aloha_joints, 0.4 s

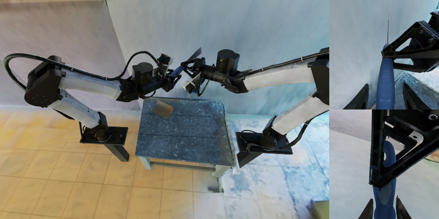R joints 52 86 42 36 -10 -107, 259 -2 631, 46 88 -12, -19 23 95, 31. L joints -63 76 34 31 -16 -4, 230 39 612, 68 -71 -19, -72 -70 2, 47. Camera -289 24 1077, 57 9 -82, 8 -100 -5
[-1.096, 1.333, 0.588, 0.538, -0.283, -0.075, 0.51, 0.908, 1.498, 0.733, 0.635, -0.176, -1.871, 0.34]

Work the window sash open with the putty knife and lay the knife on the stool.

[-1.078, 1.357, 0.610, 0.569, -0.256, -0.100, 0.46, 0.908, 1.498, 0.733, 0.635, -0.176, -1.871, 0.00]
